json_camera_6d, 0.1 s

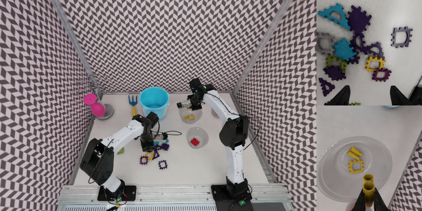R 219 9 943, -9 36 93, -23 -92 33, 13. L -51 240 820, 13 67 73, 18 71 -69, 61. Camera 892, -1 -63 -78
{"right": {"position": [0.219, 0.009, 0.943], "rotation": [-0.970, 0.179, -0.166, -0.225, -0.917, 0.330], "gripper": 0.013}, "left": {"position": [-0.051, 0.240, 0.820], "rotation": [0.976, -0.215, 0.031, 0.178, 0.706, -0.685], "gripper": 0.061}}

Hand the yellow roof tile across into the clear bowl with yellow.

{"right": {"position": [0.223, 0.039, 0.993], "rotation": [-0.978, 0.154, -0.144, -0.198, -0.904, 0.379], "gripper": 0.000}, "left": {"position": [-0.076, 0.246, 0.823], "rotation": [0.992, -0.007, -0.129, -0.076, 0.773, -0.630], "gripper": 0.062}}
